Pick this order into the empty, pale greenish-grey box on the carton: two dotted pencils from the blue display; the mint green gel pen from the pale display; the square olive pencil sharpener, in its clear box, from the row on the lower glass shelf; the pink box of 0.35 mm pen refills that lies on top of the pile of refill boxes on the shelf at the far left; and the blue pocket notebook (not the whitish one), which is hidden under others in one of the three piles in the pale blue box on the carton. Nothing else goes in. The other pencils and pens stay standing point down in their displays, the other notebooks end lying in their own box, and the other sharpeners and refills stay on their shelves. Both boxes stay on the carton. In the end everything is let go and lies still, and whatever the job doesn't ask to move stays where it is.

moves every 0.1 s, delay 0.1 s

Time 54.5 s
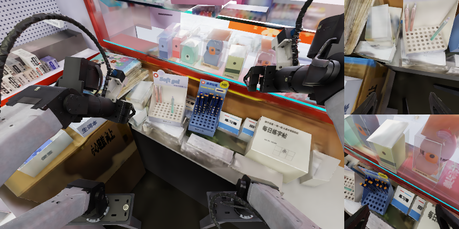C548 R566564344499557582600499502093 L463593338526572564593499462073

L549485523527485491500
L553490529529488489500
L556493536531490487500
L549494544531491486500
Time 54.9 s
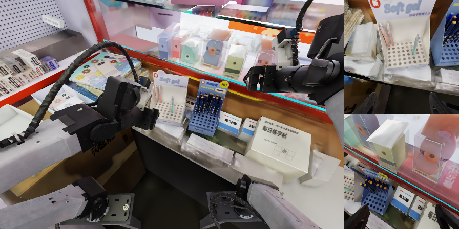C548 R566564344499557582600499502093 L483597340529559575593503462073

L543492547530493485500
L531481542528494484500
L524470535527496483500
L515465524522497486500
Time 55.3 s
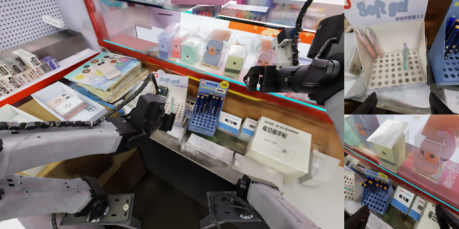C548 R566564344499557582600499502093 L492606350529549582593504465073

L508469515516497489500
L503474509512497492500
L501480506509497494500
L500484504508497496500
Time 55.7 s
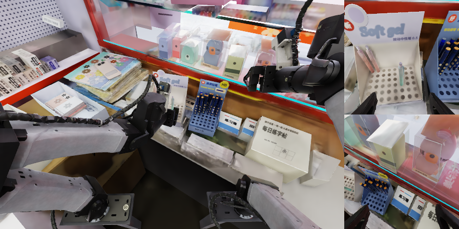C548 R566564344499557582600499502093 L496602353533538587594500465073

L500486504507497496500
L499489503506497497500
L500491502505498498500
L501494501503499498500
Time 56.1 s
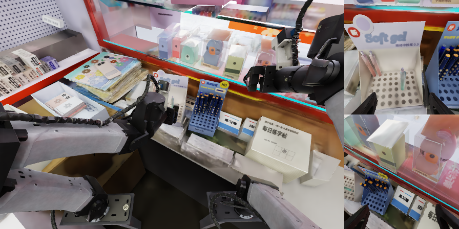C548 R566564344499557582600499502093 L495599354531533589594500467073

L500497501
hold
hold
L500502499
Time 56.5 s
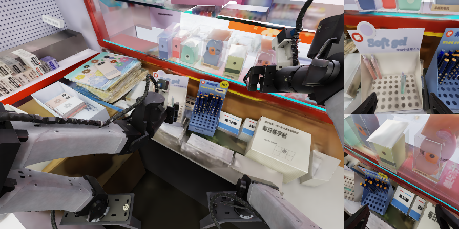C548 R566564344499557582600499502093 L495598355531530590595499468073

L500502500
L500502500
L500502500
L500502499
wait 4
L502506503499500500495
L503510506499500500495
L505515510500500500490
L507513513501500498490
